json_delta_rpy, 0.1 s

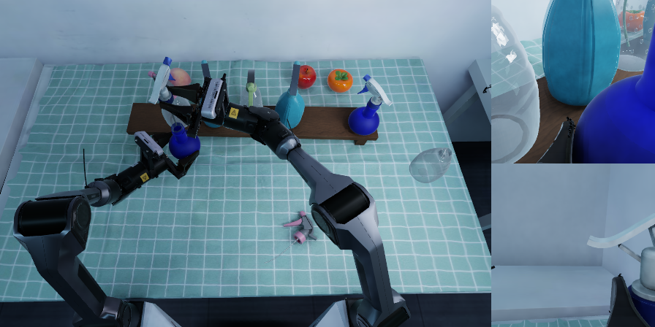R 437 153 320, 21 95 21, 97 -23 7, 33. L 435 160 113, 68 -71 -17, -72 -69 1, 84. Camera 22 -18 857, 43 1 -90, -1 -100 -2

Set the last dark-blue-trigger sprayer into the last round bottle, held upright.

{"right": {"position": {"x": -1.0, "y": -0.4, "z": -12.4}, "grip": 0.00}, "left": {"grip": 0.44}}
